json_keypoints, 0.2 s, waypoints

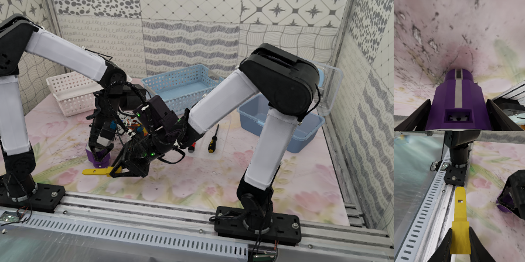R 46 56 100, -15 80 -59, 98 17 -1, 23. L 167 161 56, -10 29 -95, -95 -32 0, 78. Camera -486 -237 638, 80 13 -59, 16 -99 0
{"right": {"points": [63.8, -39.2, 170.3, 25.0, 52.6, 100.1, 67.4, 60.1, 99.6]}, "left": {"points": [179.1, 125.9, 170.4, 120.7, 145.2, 56.3, 213.6, 176.6, 56.1]}}

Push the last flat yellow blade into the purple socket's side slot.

{"right": {"points": [63.8, -39.2, 170.3, 30.8, 53.7, 100.1, 61.6, 59.1, 99.7]}, "left": {"points": [180.9, 126.7, 167.2, 122.4, 146.5, 53.9, 212.1, 177.4, 52.8]}}
